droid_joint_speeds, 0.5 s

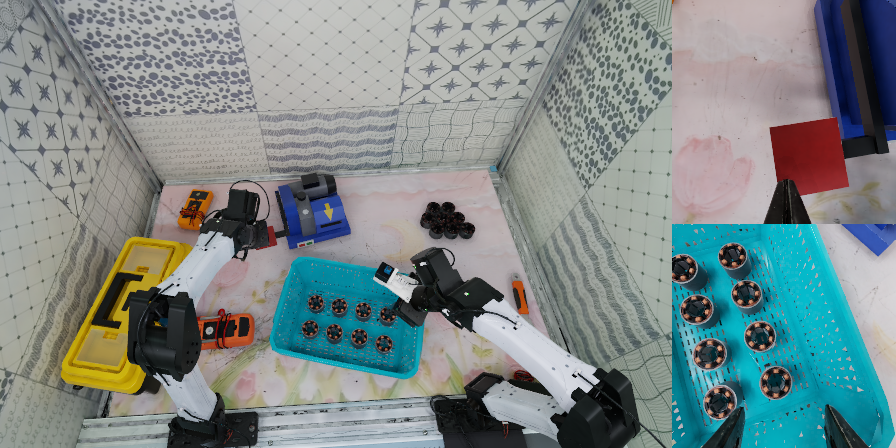R joints 30 65 49 -42 -10 -25, 236 -134 145, 34 42 -84, 83 -55 7, 55. L joints -14 103 81 -36 -8 -17, 446 221 126, 51 -1 -86, 8 -100 5, 2. Camera -108 22 995, 56 -2 -83, -6 -100 -1

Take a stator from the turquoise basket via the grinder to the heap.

[0.38, 0.36, 0.17, -0.06, 0.00, 0.01, 0.41, -0.02, 0.35, 0.57, -0.47, 0.01, -0.11, 0.98]
